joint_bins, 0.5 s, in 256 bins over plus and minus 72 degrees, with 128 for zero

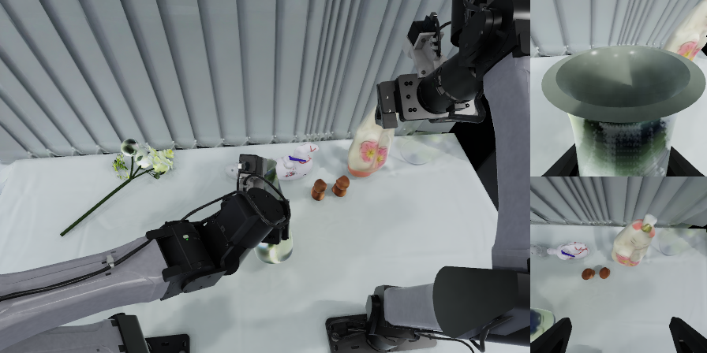R joints -13 77 99 -84 -4 -11, 279 -275 304, 48 -1 -88, 0 -100 1, 92. L joints -65 67 39 -11 -28 -38, 218 -37 156, 73 -42 -55, -35 -91 23, 69. Camera -90 -1 688, 57 -6 -82, -10 -99 0

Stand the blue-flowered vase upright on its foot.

128 128 128 128 128 128 255 122 136 114 169 127 159 76
